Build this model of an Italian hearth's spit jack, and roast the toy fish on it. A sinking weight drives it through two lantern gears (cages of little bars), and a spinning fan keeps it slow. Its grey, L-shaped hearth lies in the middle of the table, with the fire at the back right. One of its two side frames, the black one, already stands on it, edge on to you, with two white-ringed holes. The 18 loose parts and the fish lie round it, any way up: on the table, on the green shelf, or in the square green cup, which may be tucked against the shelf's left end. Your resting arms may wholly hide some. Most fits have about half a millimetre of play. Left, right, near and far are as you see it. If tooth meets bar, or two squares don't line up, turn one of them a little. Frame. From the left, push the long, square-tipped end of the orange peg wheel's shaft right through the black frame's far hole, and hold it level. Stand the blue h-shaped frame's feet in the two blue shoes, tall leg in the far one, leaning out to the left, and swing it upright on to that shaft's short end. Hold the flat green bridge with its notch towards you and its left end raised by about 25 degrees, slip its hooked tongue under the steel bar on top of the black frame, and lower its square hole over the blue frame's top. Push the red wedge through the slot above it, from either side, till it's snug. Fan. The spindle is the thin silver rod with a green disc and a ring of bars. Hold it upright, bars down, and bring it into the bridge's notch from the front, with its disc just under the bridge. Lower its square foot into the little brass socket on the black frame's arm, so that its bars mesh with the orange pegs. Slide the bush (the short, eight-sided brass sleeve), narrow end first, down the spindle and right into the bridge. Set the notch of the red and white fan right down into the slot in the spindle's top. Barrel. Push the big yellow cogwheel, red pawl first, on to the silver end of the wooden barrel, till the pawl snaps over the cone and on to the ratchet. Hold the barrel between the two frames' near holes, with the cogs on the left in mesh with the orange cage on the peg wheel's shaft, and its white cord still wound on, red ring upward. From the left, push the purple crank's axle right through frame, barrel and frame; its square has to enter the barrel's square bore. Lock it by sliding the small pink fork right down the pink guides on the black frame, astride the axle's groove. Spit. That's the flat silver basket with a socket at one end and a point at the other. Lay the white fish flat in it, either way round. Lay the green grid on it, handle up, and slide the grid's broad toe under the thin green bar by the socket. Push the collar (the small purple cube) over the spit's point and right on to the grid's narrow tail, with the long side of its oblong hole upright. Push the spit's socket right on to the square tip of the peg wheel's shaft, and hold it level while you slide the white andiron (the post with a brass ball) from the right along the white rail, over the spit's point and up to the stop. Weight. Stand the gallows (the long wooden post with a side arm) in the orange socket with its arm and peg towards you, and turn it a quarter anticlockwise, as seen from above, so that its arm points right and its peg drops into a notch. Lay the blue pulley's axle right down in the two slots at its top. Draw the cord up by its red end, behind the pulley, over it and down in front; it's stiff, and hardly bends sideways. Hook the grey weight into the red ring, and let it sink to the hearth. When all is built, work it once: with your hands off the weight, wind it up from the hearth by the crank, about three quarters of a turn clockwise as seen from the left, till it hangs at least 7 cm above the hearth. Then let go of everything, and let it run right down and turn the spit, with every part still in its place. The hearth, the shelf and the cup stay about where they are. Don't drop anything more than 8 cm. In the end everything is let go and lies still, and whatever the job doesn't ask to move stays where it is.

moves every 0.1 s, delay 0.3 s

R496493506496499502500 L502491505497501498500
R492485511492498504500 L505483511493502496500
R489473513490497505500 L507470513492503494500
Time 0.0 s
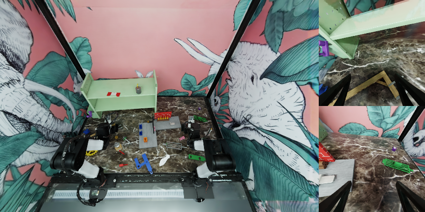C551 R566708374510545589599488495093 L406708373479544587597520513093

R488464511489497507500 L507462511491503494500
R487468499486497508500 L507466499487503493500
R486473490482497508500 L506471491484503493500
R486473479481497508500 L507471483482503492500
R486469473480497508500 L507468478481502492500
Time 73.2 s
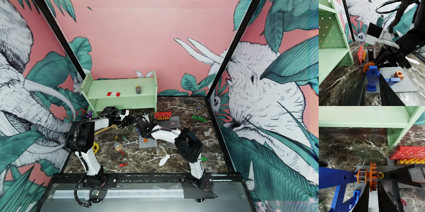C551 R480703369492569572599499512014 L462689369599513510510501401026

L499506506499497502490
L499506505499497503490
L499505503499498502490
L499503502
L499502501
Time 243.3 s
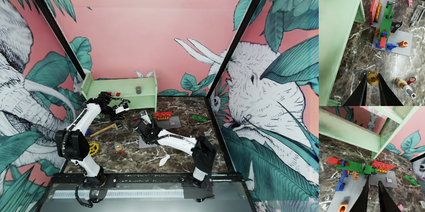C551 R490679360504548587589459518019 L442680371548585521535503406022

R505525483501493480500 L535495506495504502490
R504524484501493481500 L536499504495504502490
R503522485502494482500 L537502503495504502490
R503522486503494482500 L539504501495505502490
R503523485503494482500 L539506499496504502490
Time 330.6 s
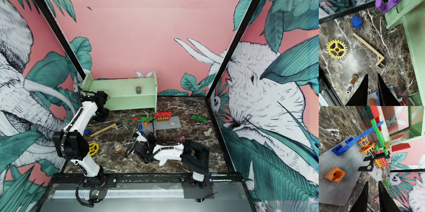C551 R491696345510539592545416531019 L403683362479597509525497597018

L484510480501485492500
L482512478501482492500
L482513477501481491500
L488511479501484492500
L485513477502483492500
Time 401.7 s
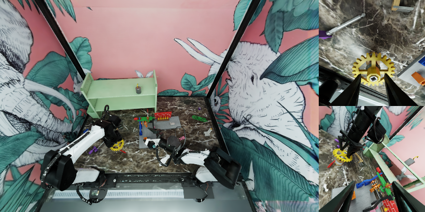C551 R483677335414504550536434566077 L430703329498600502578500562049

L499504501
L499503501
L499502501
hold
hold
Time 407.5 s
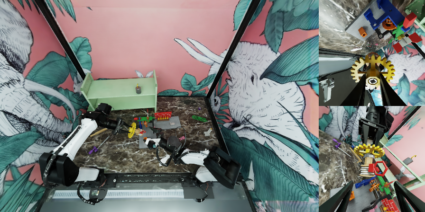C551 R483676336415503552538434565085 L459671338580560503529457586028

L507496502499501491490
L506497501499501492490
L505496500500501494490
L503495500500501496490
L502497500
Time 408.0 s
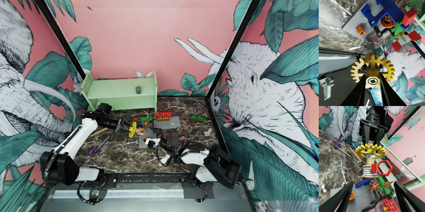C551 R483676336415503552538434565085 L460670339583556502527456586028

hold
hold
hold
hold
hold
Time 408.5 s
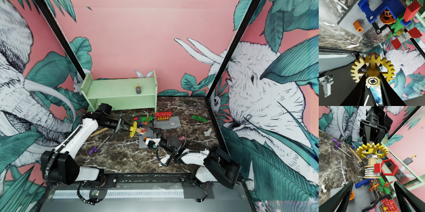C551 R483676336415503552538434565085 L461669339586552501526455586028

R491501503
R483501505500499500500
R483500507
R481490508502499503500
R483483509504500504500
R482482509504500505500
R487483507504500505500
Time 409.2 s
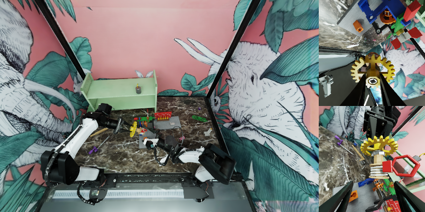C551 R480681337415508551534435568085 L461669339586552501526455586028

R489484507503500504500
R489484506503500504500
R487483507504500505500
R487487507503500504500
R487488507503500504500
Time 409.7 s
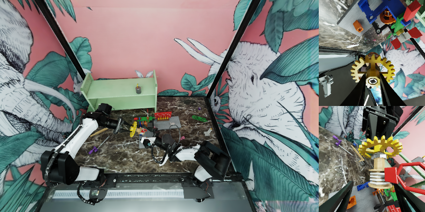C551 R477681339415508551535435567085 L461669339586552501526455586028

R489485506503500504500
R491483504504500505500
R493483502503499505500
R494485502503499504500
R494485502503499504500
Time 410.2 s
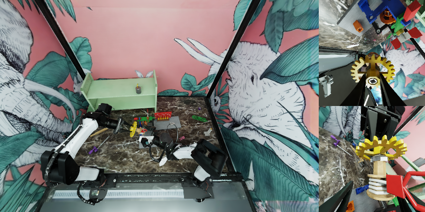C551 R474681341415508552535435567085 L461669339586552501526455586028

R495485502503500504500
R496487502503500504500
R497492500502500503500
R498496500
R499498500
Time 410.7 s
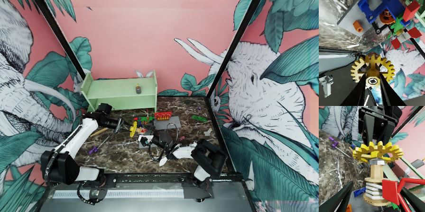C551 R473679341415505552536434566085 L461669339585552501526455586028

hold
hold
hold
hold
hold
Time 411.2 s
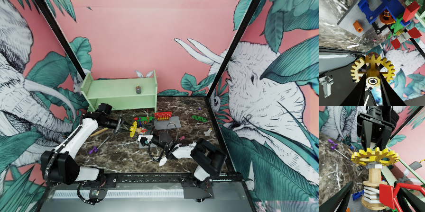C551 R472677341414503551537434565085 L461669339585552501526455586028

R500500500500500499460
R500500500500500499460
R500501500500500499460
R500502500500500499460
R500502499500499499460
R500501499500499499460
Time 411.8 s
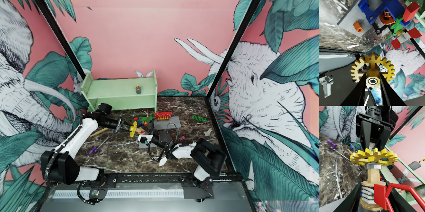C551 R472677342414502552538434565048 L461669339585552501526455586028

R500502500
R501501500
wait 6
L500499500500500499514
L501499500500500499510
L501499500500500499509
R501495500
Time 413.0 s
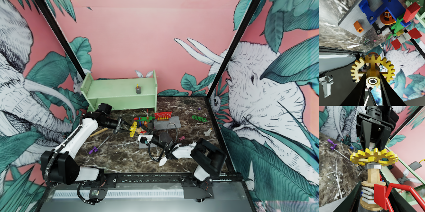C551 R472677341414503551537434565048 L461669339585553501526456586028

R500494500
R500494500
R500494500 L495497500
R500494500 L490494500
R500495500 L486491500
R500495500 L485491499
R500496500 L485493498
R501495501 L485498494497503502500
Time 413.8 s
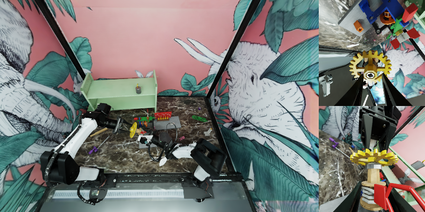C551 R472679341414505551535434566048 L460668339586551502525456586038

R501496501 L485499492496503502500
R501496501 L485498492496503501500
R500497500 L490500491496502501500
R500498500 L495503491496502501500
L499505491496503501500
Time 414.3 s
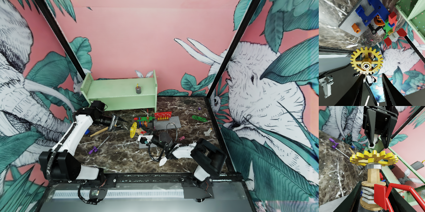C551 R472678341414504551536434566048 L453663341586551505524452584038

L500505493496502501500
L500505494496502501500
L500505495496501501500
L500505496496501501500
L500504497
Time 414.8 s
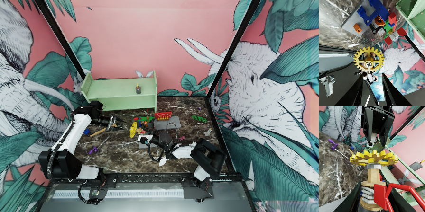C551 R472677341414503551536434566048 L452662340586551504525452584038

L500503498
L500502499
hold
hold
hold
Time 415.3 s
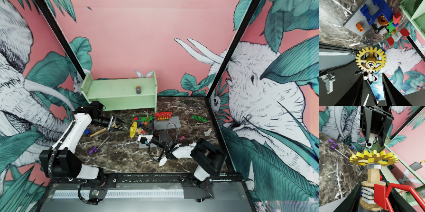C551 R472677341414503551536434566048 L452663339586551502526455585038

R505503506500500493490 L490505503508501502500
R511505512500500485490 L480508506516501504500
R517498514500500480490 L473509506522502506500
R519492511500498477490 L471509504525502507500
R523492501498496474490 L473505502528504508500
R528499494495494472490 L474502501529504509500
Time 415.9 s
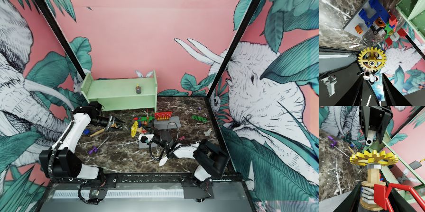C551 R475677343415507552534432565048 L449664341585552505526449582038

R532522490492492469490 L474502500529505511500
R533541489490491468490 L474502500529505512500
R522561493489491472490 L476502499526505512500
R512568496490491477490 L478502499524504512500
R503561498492492484490 L481502499521504511500
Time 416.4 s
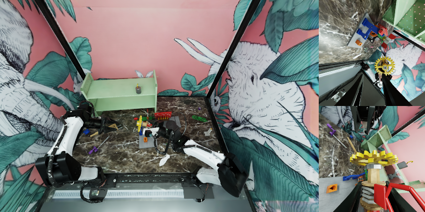C551 R485666347419524553518423562048 L438665342581555520532430564038

R497558502493493488490 L480502498522504512500
R494553504494494491490 L477502498524504514500
R492541506497495495490 L474503497525505516500
R492531505498495497490 L474502497525505518500
R494521502499496498490 L474503496525506519500
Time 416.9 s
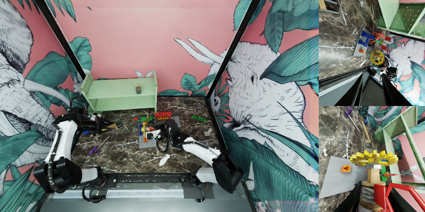C551 R490685348424546546498427569048 L430664341576557532542421544038

R495516501499496499490 L474505495524506520500
R497513499499496499490 L473505494523506521500
R498512497498496498490 L473506494522507522500
R499512496497497498490 L472507493522507523500
R500513496497497498490 L473508492521507523500
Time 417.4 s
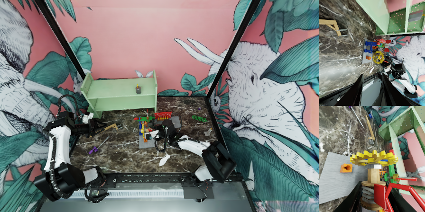C551 R488693351425548545495428569048 L420664340566560545558421521038

R500513496497497498490 L472510490519508524500
R500513496497497498490 L472510490518509525500
R500512496497497498490 L472513489516509526500
R500509496497498498490 L472516487515510527500
R501506497 L471518485514511528500
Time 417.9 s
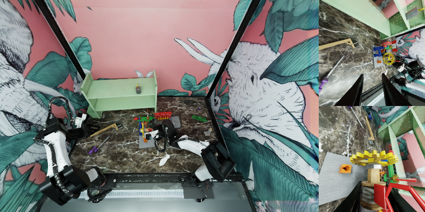C551 R487693351424548544494427568048 L409666337554562557575434500038

R501504497 L470520484513511528500
R501504498 L470525482511513528500
R501504498 L470528480509514528500
R501504499 L479521485507512522500
R501503499 L481525485505513520500
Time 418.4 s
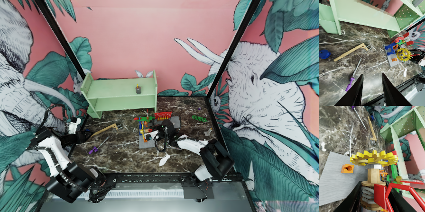C551 R487695350424549542492428569048 L398671332540566564590459486038

L481530483504513519500
L479533482503512518500
L482537481503513516500
L486539482503514515500
L489540483503514513500
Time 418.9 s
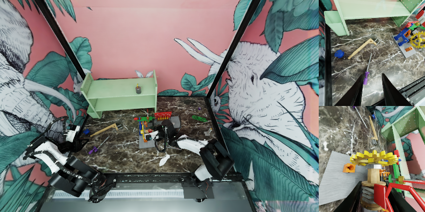C551 R487696350424550541491429570048 L390680325533569564594481473038

L491531487502512512500
L495526493502510510500
L499524497502508508500
L502524499501506505500
L502522499501505504500
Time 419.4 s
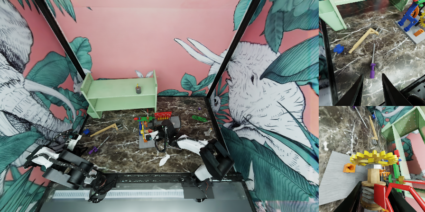C551 R487696350424550541491429570048 L385693319533571562592492460038

L500518500500504504500
L501516500500503504500
L501515500500503503500
L503515499500503502500
L502514499500503502500
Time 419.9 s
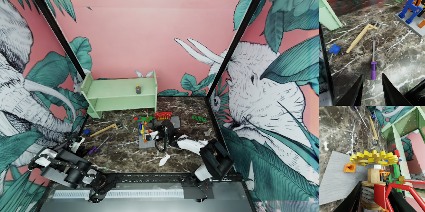C551 R487696350424551541491429570048 L386699319533572561589497455038

L503513499500503502500
L502510500
L502507499
L502505499
L503505499
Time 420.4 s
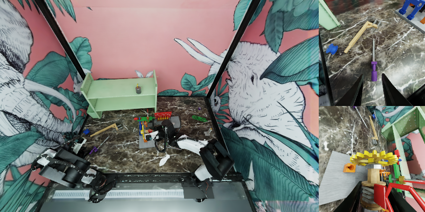C551 R487696350424551541491430570048 L386703319534572561588499453038

L503505498
L503505498
L502504498
L501502499
hold
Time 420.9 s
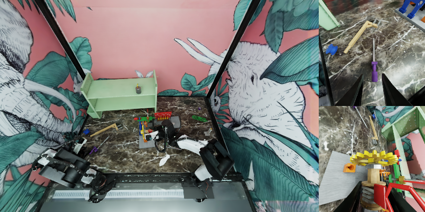C551 R487696350424551541491430570048 L386704319534572561588500452038

hold
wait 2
L505508505499500500500
L508514509
L507514509498499501500
L501511510499497502500
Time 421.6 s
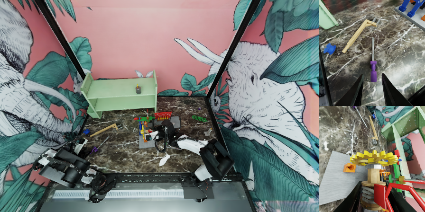C551 R487696350424551541491430570048 L387705319534572560587500451038

L498508511500496503500
L498509511500497502500
L498506508500497501500
L496505508501497501500
L497505507500497501500
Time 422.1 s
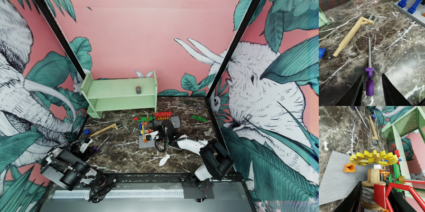C551 R487696350424551541491429570048 L391710322536573558586498449038

L499506507
L499506508
L498506507500497500500
L497504506501497500500
L496502504500497500500
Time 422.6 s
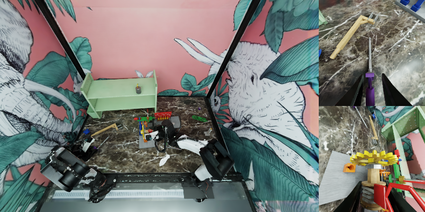C551 R487696350424551541491429570048 L392713324535574558586499449038

L496500503
L497500502
L497500502
L497500502
L498500501
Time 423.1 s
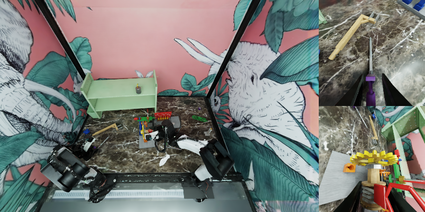C551 R487696350424551541491430570048 L392714325534574558587500450038

hold
hold
L499500501500500500463
L499500500500500500463
L499499500501500500484
